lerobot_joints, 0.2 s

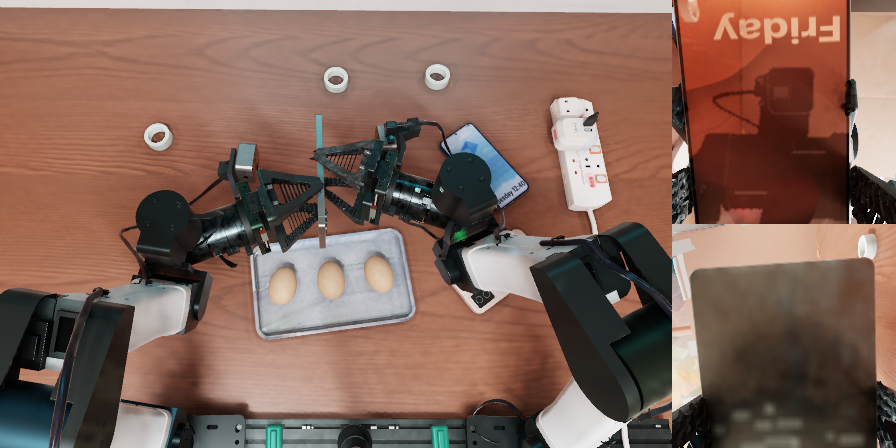R joints 26 108 40 67 -47 93, 343 45 179, 30 95 -3, -7 -1 -100, 77. L joints -10 94 22 72 60 -91, 302 57 182, 36 -93 -2, 4 -1 100, 78. Camera 64 35 785, 32 -1 -95, 0 -100 1
{"right_j1.pos": 25.8, "right_j2.pos": 108.4, "right_j3.pos": 39.5, "right_j4.pos": 67.3, "right_j5.pos": -47.3, "right_j6.pos": 92.7, "right_grip.pos": 81, "left_j1.pos": -10.0, "left_j2.pos": 93.6, "left_j3.pos": 21.7, "left_j4.pos": 71.6, "left_j5.pos": 60.3, "left_j6.pos": -91.4, "left_grip.pos": 82}

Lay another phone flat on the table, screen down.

{"right_j1.pos": 25.8, "right_j2.pos": 108.4, "right_j3.pos": 39.6, "right_j4.pos": 67.3, "right_j5.pos": -47.3, "right_j6.pos": 92.7, "right_grip.pos": 75, "left_j1.pos": -9.8, "left_j2.pos": 93.7, "left_j3.pos": 21.7, "left_j4.pos": 72.2, "left_j5.pos": 60.8, "left_j6.pos": -91.3, "left_grip.pos": 100}
